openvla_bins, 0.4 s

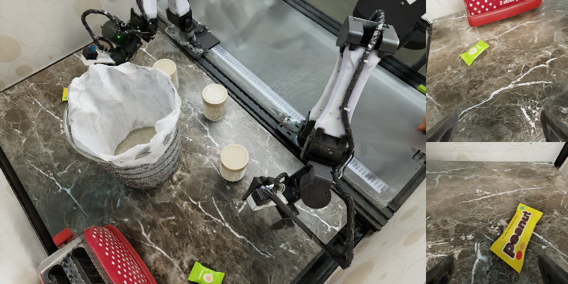R -383 -203 919, -70 69 20, -61 -72 33, 94. L 110 182 693, -70 61 37, -39 -77 51, 94. Camera 792, 0 -45 -89

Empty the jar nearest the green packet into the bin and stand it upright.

128 128 128 128 128 128 255 143 102 150 136 147 178 255
